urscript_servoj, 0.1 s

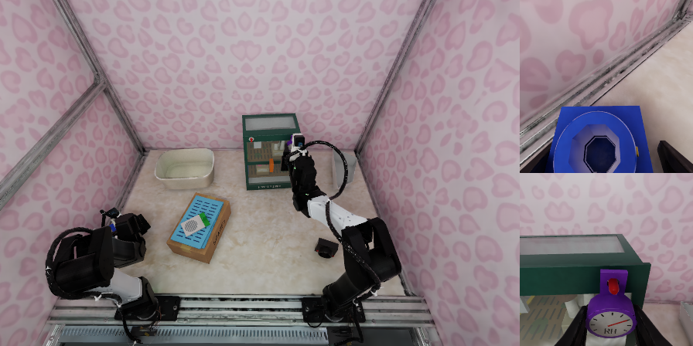R joints 21 89 55 34 17 0, 477 -179 291, 100 6 0, 6 -100 0, 41. L joints 20 85 11 42 -23 -13, 278 474 33, 59 63 -50, 72 -69 -2, 92. Camera -145 -62 880, 64 0 -77, 1 -100 0
servoj([0.3600, 1.5554, 0.9663, 0.6006, 0.3019, -0.0012]) # right
rq_move(141) # right
servoj([0.3437, 1.4913, 0.2005, 0.7266, -0.4025, -0.2223]) # left
rq_move(0) # left

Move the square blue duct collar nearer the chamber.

servoj([0.3608, 1.5544, 0.9687, 0.5973, 0.3098, -0.0012]) # right
rq_move(255) # right
servoj([0.3435, 1.4874, 0.2092, 0.7237, -0.3927, -0.2199]) # left
